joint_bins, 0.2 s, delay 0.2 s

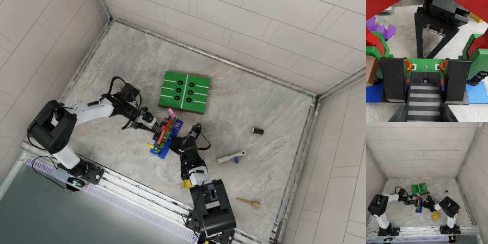R joints 39 105 34 29 -17 60, 283 -16 17, 37 67 -64, 7 67 74, 0. L joints -15 106 53 -19 56 67, 288 79 66, -6 -85 -53, -100 7 2, 36. Camera 128 -128 1012, 24 10 -97, 40 -92 0

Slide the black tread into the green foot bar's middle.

128 127 128 128 127 127 0 127 127 125 135 128 122 0
